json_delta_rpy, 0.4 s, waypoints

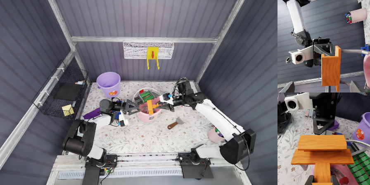R 247 -60 291, 4 90 -43, 97 7 23, 22. L 225 67 294, -18 -98 7, 24 -11 -96, 74. Camera -141 71 878, 64 -2 -76, -2 -100 1

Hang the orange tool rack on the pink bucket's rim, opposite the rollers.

{"right": {"position": {"x": -11.9, "y": 10.9, "z": 7.9}, "rotation": {"roll": 3.2, "pitch": 1.8, "yaw": 3.2}, "grip": 0.00}, "left": {"position": {"x": 0.7, "y": -3.7, "z": -1.8}, "rotation": {"roll": 0.2, "pitch": 2.0, "yaw": 0.0}}}
